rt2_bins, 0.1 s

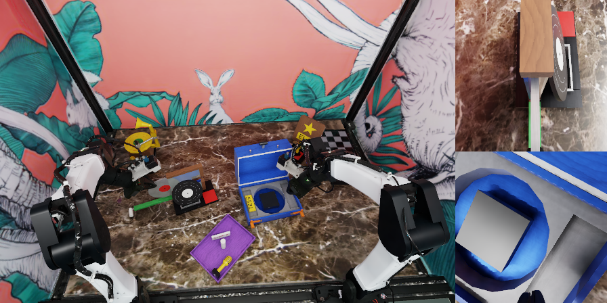R 328 -183 75, 14 36 -92, 62 -76 -20, 0. L 347 290 133, 20 -61 -76, -95 -30 0, 5. Camera -86 54 827, 63 -3 -78, -6 -100 -1

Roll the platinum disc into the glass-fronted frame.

0 128 128 128 128 128 128 255 130 122 128 128 128 128 255
